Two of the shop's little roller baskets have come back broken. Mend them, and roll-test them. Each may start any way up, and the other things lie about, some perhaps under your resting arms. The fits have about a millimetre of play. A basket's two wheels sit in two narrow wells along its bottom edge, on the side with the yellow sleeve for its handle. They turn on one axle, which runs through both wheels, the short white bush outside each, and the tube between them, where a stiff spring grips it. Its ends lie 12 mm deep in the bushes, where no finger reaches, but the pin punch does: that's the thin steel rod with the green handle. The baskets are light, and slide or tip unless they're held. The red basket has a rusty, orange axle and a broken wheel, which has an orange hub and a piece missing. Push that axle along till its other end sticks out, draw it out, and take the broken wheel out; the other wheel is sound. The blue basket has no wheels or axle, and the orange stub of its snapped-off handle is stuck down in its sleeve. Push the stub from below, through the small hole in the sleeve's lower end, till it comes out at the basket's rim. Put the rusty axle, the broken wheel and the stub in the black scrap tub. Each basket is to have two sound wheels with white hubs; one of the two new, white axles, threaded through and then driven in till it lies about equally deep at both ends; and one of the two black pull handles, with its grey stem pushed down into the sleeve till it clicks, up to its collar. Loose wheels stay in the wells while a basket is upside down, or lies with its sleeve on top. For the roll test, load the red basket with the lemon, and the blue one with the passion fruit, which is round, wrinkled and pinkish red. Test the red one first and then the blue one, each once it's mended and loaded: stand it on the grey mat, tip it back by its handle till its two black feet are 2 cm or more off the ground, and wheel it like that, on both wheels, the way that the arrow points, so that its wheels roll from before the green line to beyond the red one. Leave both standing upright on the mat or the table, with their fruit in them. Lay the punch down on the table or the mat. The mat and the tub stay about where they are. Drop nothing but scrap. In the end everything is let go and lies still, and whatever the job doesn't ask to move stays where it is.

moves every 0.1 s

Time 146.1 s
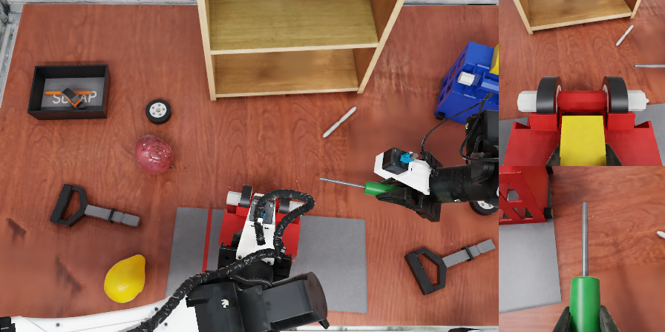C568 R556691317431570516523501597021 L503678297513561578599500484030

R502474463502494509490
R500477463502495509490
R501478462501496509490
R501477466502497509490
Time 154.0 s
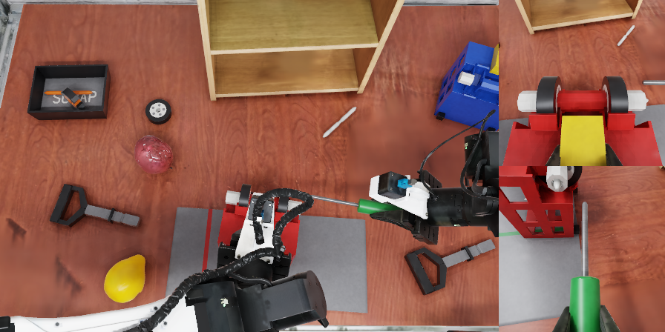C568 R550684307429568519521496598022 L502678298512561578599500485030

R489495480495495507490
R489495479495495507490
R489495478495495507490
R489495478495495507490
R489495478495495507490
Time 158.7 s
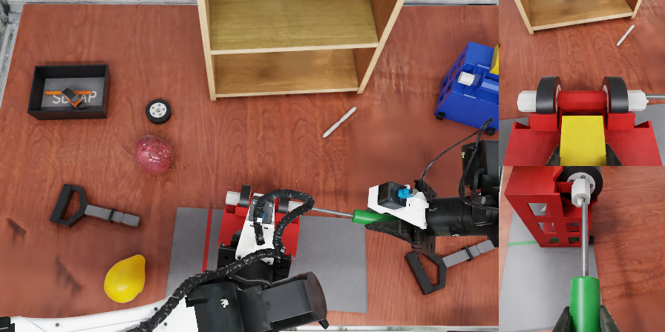C568 R547682302424564515518499598022 L502678297512561578599500484030

R499501497
R499501497
R499501497
R499501497
R499501497
R502501496
R504502496
R502502496
R501502496
R499501496
R497501495
R498501495
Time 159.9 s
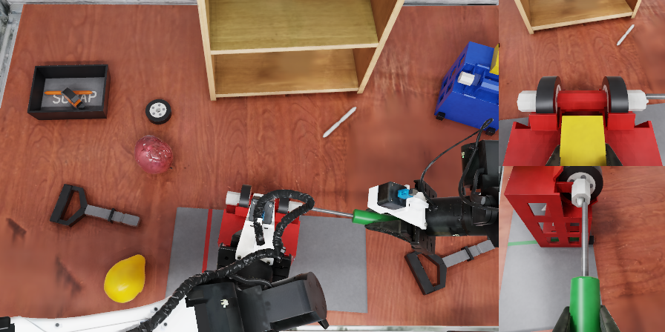C568 R547682302424564514518499598022 L502678297512561578599501484030

R498501495
R498501495
R498501496
R499501496
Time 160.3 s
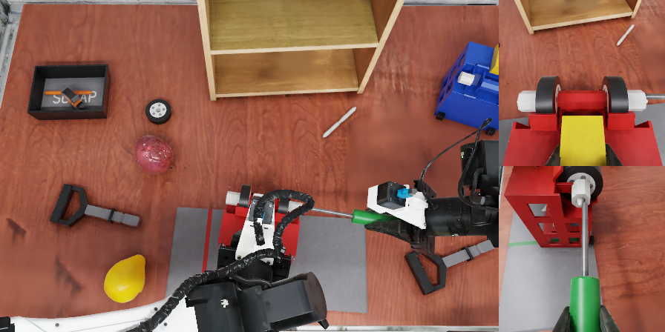C568 R547682302424564514518499598022 L502678297512561578599501484030

R499501496
R499501496
R499501496
R499501496
R499501496
R499501496
R499501496
R499501496
R498501495
R498501495
R498501495
R498501495
R497501496
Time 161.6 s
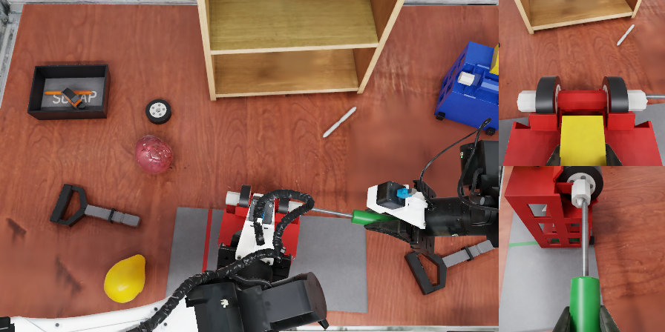C568 R546682302424564514518500598022 L502678297512561578599501484030

R496501496
R496501496
R496501496
R496501496
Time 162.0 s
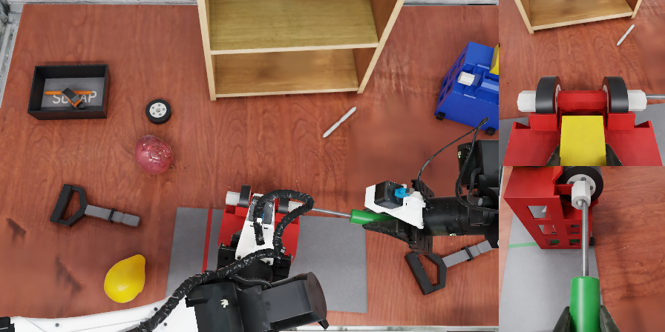C568 R546683302425564514518500598022 L502678297512561578599500484030

R496501497
R494501498
R493501499500500501490
R491501499
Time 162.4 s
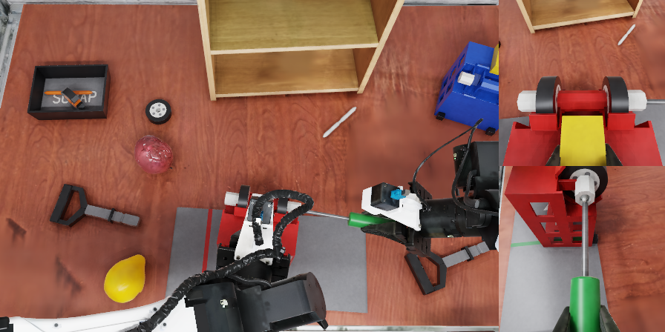C568 R544684300425566510517503599022 L502678297512561578599501485030

R489498500501499502490
R494492512506501503490 L502500501
R499491515506503502490 L502500501
R501491514506503502490 L502500501
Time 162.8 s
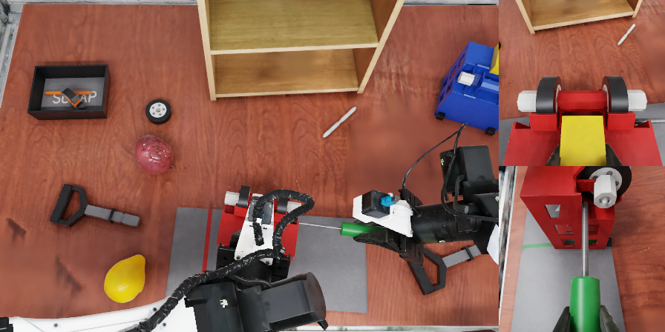C568 R542685298425566507514506599022 L502678297512561578599501484030

R501491514506503502490 L502500501
R501491514506503502490 L502500501
R501491514506503502490 L502500501
R501491514506503502490 L502500501
R501491514506503502490 L502501501
R501492512505503501490 L502500501
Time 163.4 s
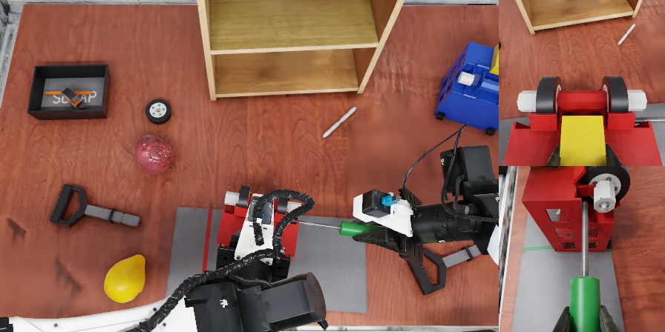C568 R542684298424565507514505599021 L502678297512561578599501484030

R502495512505503500490 L502501501
R503497510504502500490
R503498508503502499490
R502499505
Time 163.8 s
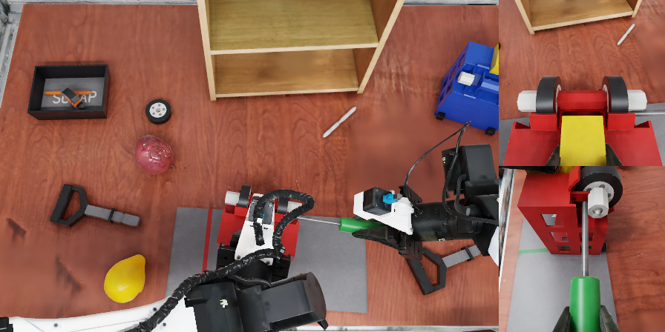C568 R541683299423564510515503599021 L502678297512561578599501484030

R502499505
R502499505
R502499505
R502499505
R502499505
R502499505
R502499505
R502499504
R502499504
R502500504
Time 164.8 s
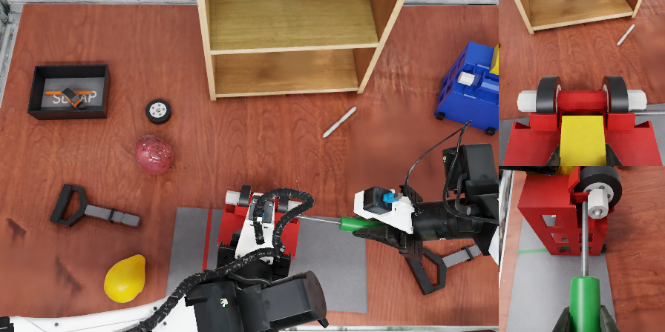C568 R541683299423564510515503599022 L502678298512561578599501484030

R501500503
R501500503
R501500503
R501500503
R501500503
R501500503
R501500503
R501500503
R501500502
R501500502
R501500502
R506501499500499500490
R512501495
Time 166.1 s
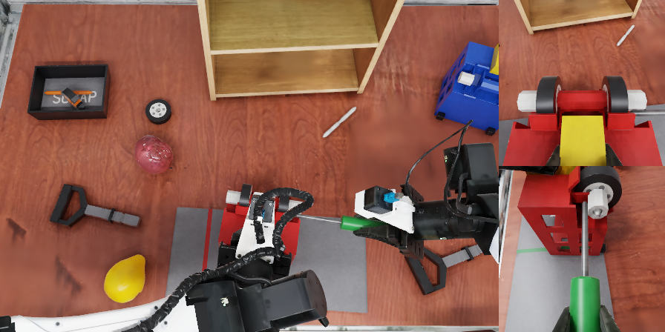C568 R542683300424564511515502599022 L503678298512561578599500484030

R517501495
R519502495
R513501499 L498500498
R505502499498498501490 L498500498
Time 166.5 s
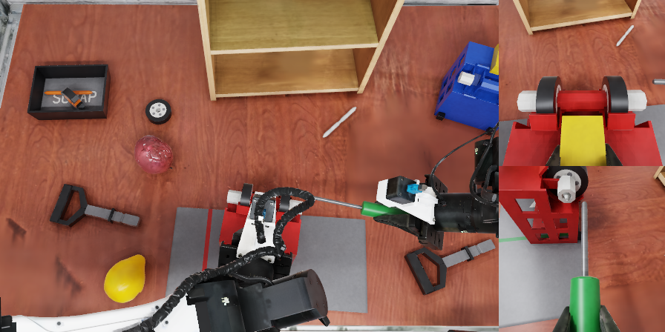C568 R551681306427564521522493597022 L503678298512561578599500484030

R493508486492494503490 L498500498
R490511480489494503490 L498500498
R490510479488494504490 L498500498
R488508477488494504490 L498500498
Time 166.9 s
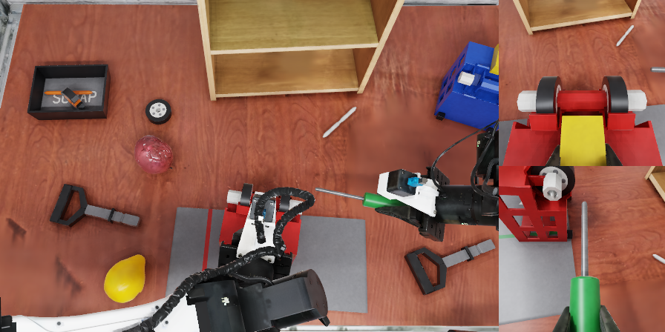C568 R551681309427565523522490597022 L503678298512561578599500484030

R485508475488494504490 L498500498
R484509472488493504490 L500503498
R483509471487493505490 L502505498
R483510470487493505490 L503507497
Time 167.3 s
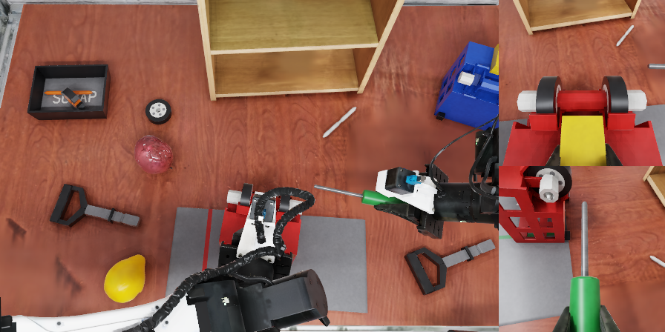C568 R551681310428565524522489597022 L503678298512561578599500484030

R484510469487493505490 L503506497
R485510469487493505490 L503507498
R485510468486493505490 L502507498
R486510468486493505490 L502507498
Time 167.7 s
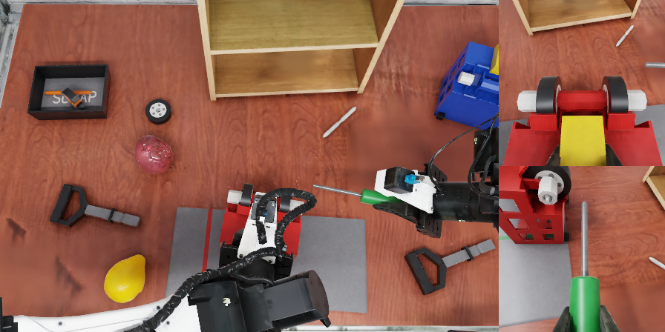C568 R550680310427565523522489597022 L503678298512561579599501484030

R486510468486493504490 L502507498
R488510470486494504490 L502507498
R491509473488496504490 L502507498
R494507479490497504490 L502507498
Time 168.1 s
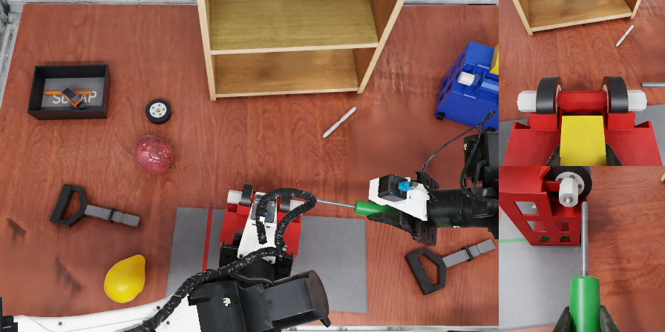C568 R548682305426565516518496598022 L503678298512561579599501484030

R496504485493498503490 L502507498
R497501492496499502490 L502507498
R499500495 L502507498
R500500498 L502507498
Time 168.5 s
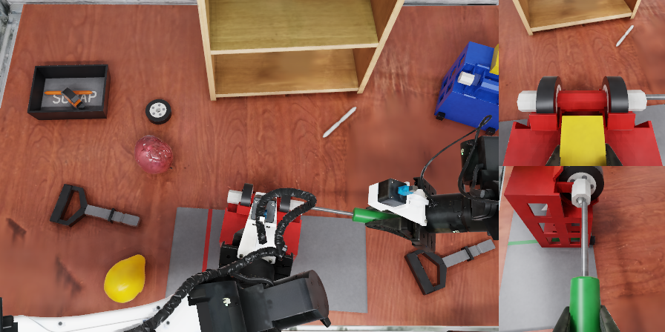C568 R547683303424564513517500599022 L503678298512561579599501484030

L502507498
L502507498
L502507498
L502507498
L502507498
R503500498 L502507498
R505500496 L502507498
R506500496 L502507498
R503500498 L502507498
R501499503 L502507498
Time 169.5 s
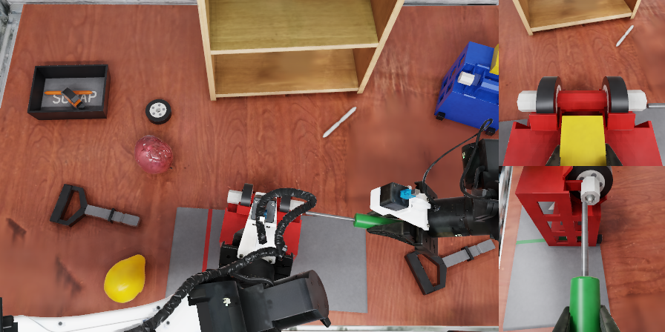C568 R547683301423564510515503599022 L503678298512561579599501484030

R499499504 L502507498
R498499504 L502507498
R499499504 L502507498
R499498506503501499490 L502507498
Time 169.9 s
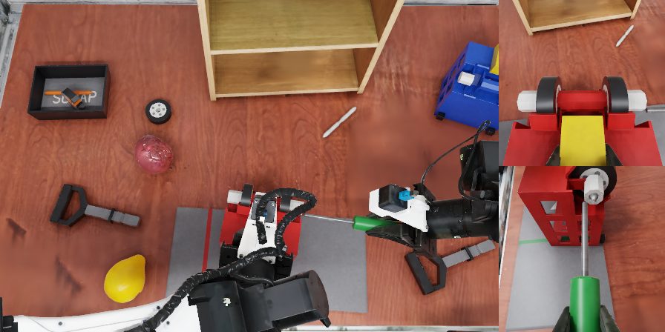C568 R547684300423564509515504599022 L503678298512561579599501484030

R500497507504501499490 L502507498
R500497508504501499490 L502507498
R501497508504501499490 L502507498
R501497508504501499490 L502507498
R501497507504501499490 L502507498
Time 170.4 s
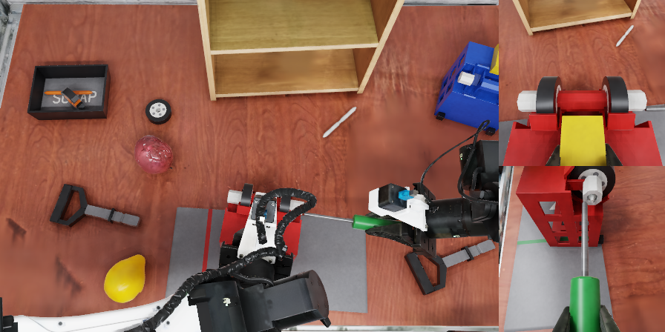C568 R547683300423564510516504599022 L503678298512561579599501484030

R501497505503501499490 L502507498
R501498504 L502507498
R501499503 L502507498
L502507498
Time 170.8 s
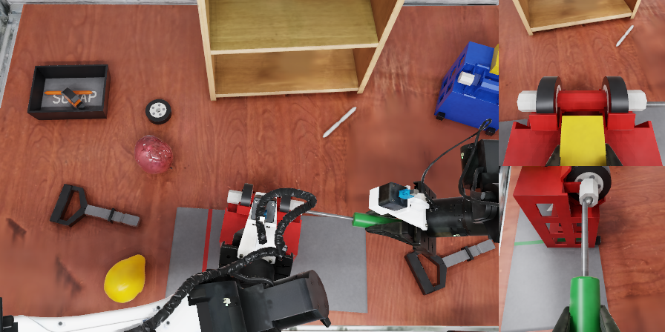C568 R547683301423563511516502599022 L503678298512561579599501484030

L502507498
L502507498
R503500502 L502507498
R506500503 L502507498
R507500504500501499490 L502507498
R505501504 L502507498
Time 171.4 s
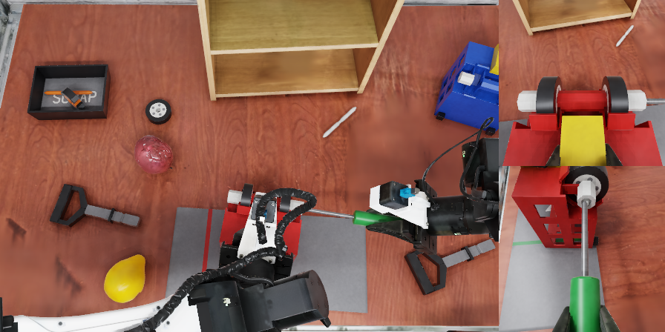C568 R547682302423563512516501599022 L503678298512561579599501484030

R503502503 L502507498
R500503502 L502507498
R499503501 L502507498
R500503501 L502507498
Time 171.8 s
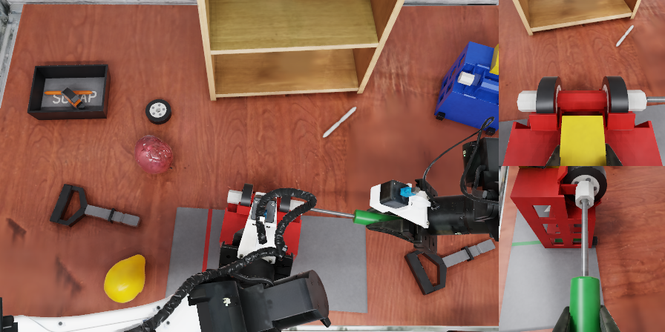C568 R547682302423563512517501599022 L503678298512561579599501484030

R500503500 L502507498
R501503500 L502507498
R501503500 L502507498
R501503500 L502507498
R501503500 L502507498
R501503500 L502507498
R501503500 L502507498
R501503500 L502507498
R501503500 L502507498
R501503500 L502507498
R500503500 L502507498
R500503500 L502507498
R500503500 L502507498
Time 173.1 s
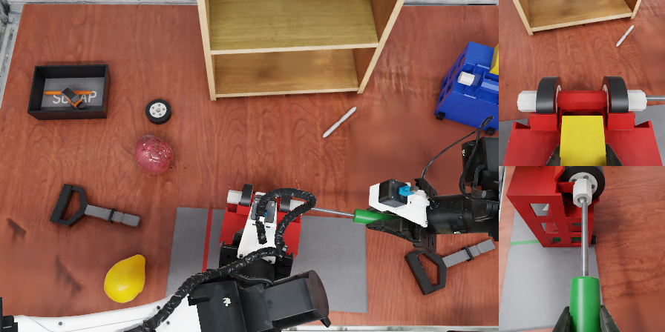C568 R547683302424564513517501598022 L503678298512561579599501484030

L502507498
R500499498 L502507498
R499498498 L502507498
R499498498 L502507498
R502496497 L502507498
R504494497 L502507498
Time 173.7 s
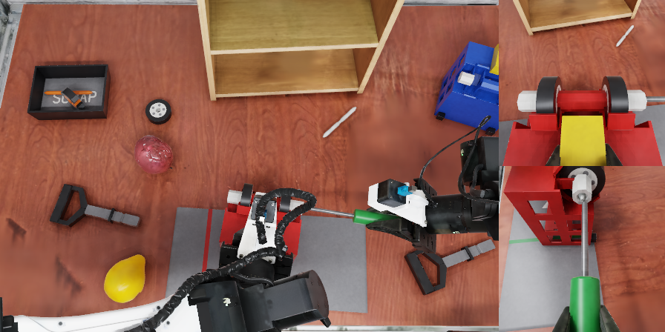C568 R547683302425565512517502598022 L503678298512561579599501484030

R502494498 L502507498
R500494499 L502507498
R497493501503499502490 L502507498
R496493500503499502490 L502507498
R497493501503499502490 L502507498
R497493500503499502490 L502507498
R497493500502499502490 L502507498
R497493500502499502490 L502507498
R497493500502499502490 L502507498
R497493501503499502490 L502507498
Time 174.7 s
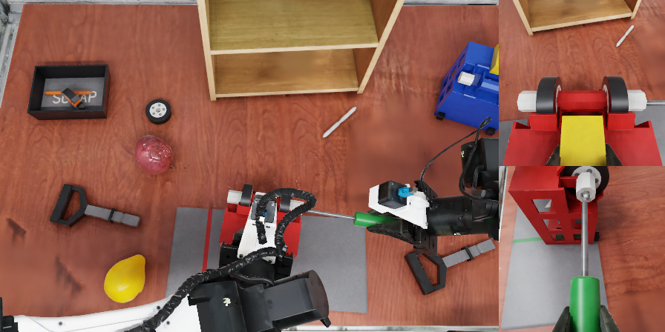C568 R548683301425565511517503598022 L503678298512561579599501484030

R497493501503499502490 L502507498
R498494501502499502490 L502507498
R498496501 L502507498
R499497501 L502507498
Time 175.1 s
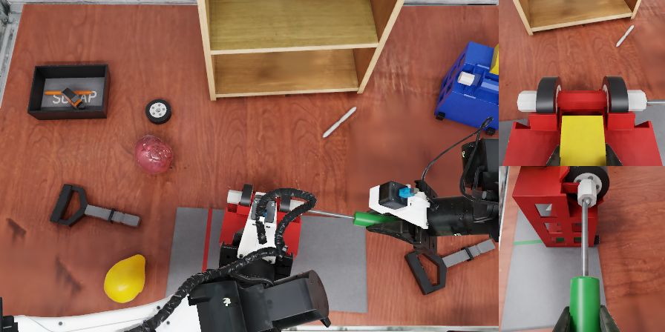C568 R547682301424564512517502599022 L503678298512561579599501484030

R499498502 L502507498
R500498502 L502507498
L502507498
L502507498
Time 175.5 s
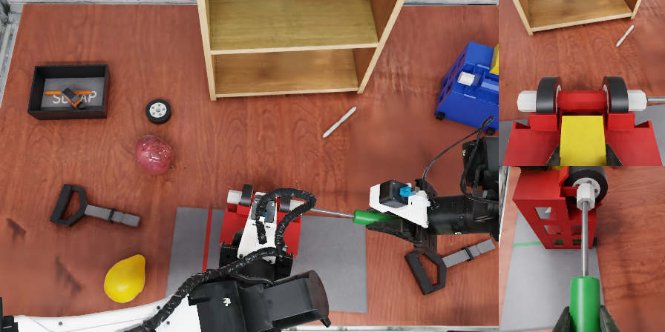C568 R547681302424563512516501599022 L503678298512561579599501484030

L502507498
L502507498
L502507498
L502507498
L502507498
L502507498
L502507498
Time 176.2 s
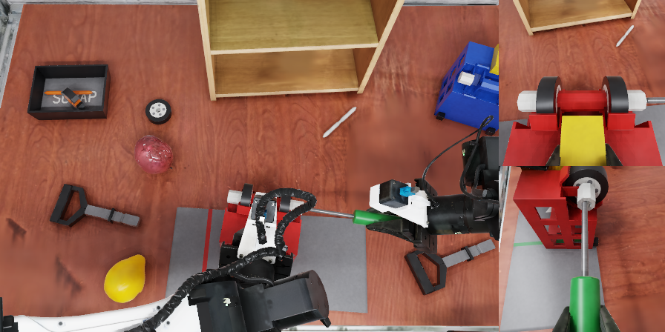C568 R547682302424563512516501599022 L503678298512561579599501484030

L502507498
L502507498
R502502499 L502507498
R504503499501500500490 L502507498
R505504500 L502507498
R506506501500502500490 L502507498
R503505501 L502507498
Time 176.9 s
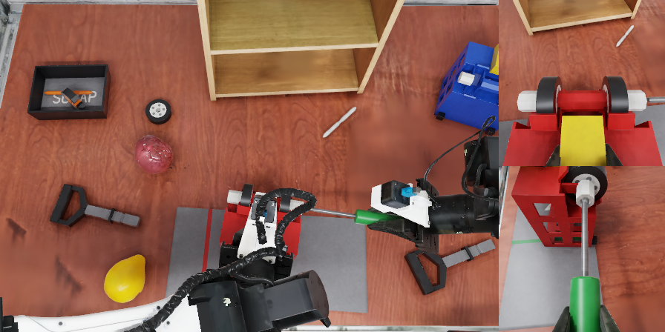C568 R548682302424564512516500599022 L503678298512561579599501484030

R500504500 L502507498
R498504499499500500490 L502507498
R496504497 L502507498
R497504497 L502507498
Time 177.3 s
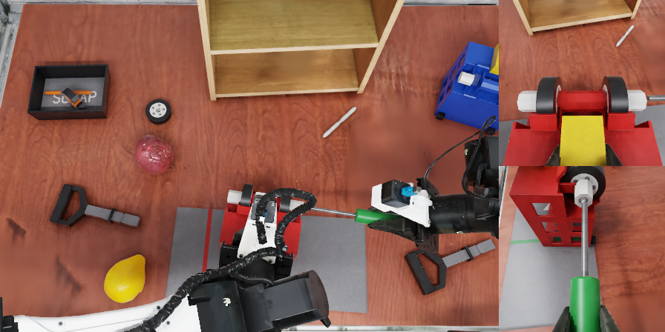C568 R548682302424563512516500599022 L503678298512561579599501484030

R497504497 L502507498
R499504497 L502507498
R499504497 L502507498
R499504497 L502507498
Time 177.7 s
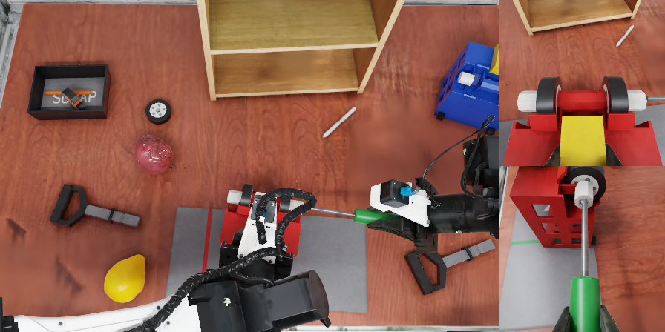C568 R547682303424563512516500599022 L503678298512561579599501484030

R499504497 L502507498
R499504497 L502507498
R500504497 L502507498
R500503497 L502507498
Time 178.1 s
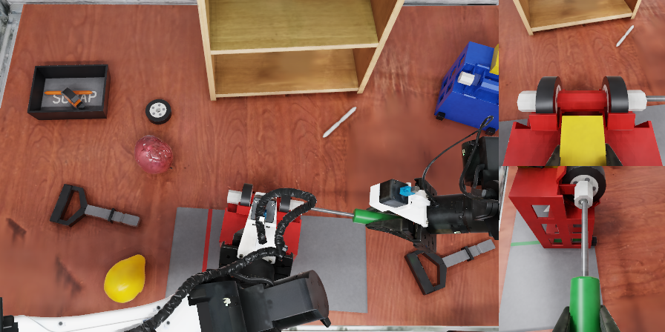C568 R547682302423563512516501599022 L503678298512561579599501484030

R500502498 L502507498
R501502498 L502507498
R501502498 L503507498
R501502498 L502507498
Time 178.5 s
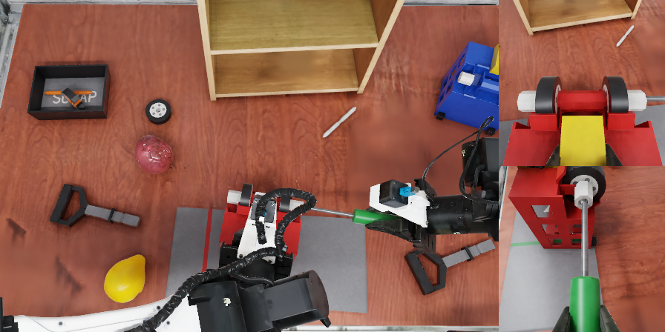C568 R547682302423563513517501599022 L503678298512561579599501484030

R501502499 L502507498
L502507498
L503507498
L502507498
L502507498
L502507498
L503507498
L503507498
L502507498
L502507498
L502507498
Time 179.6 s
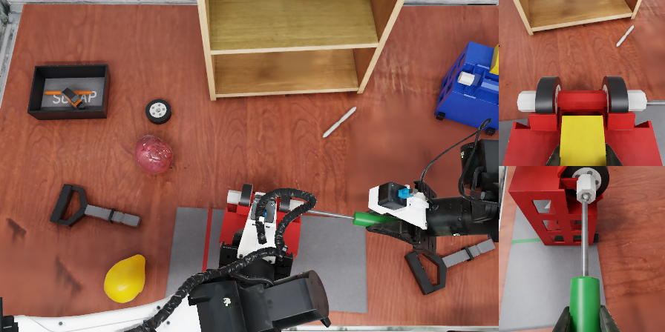C568 R547684302424564512517502599022 L503678298512561579599501484030

R499497502 L502507498
R499497502 L502507498
R499497502 L502507498
R501498500 L503507498
R503500498500499500490 L502507498
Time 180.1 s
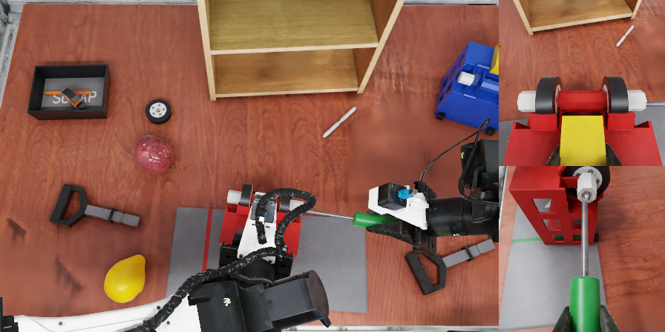C568 R547684301425565512516501599022 L503678298512561579599501484030

R505500498 L502507498
R505500499 L502507498
R505499501500501501490 L502507498
R504497503 L502507498
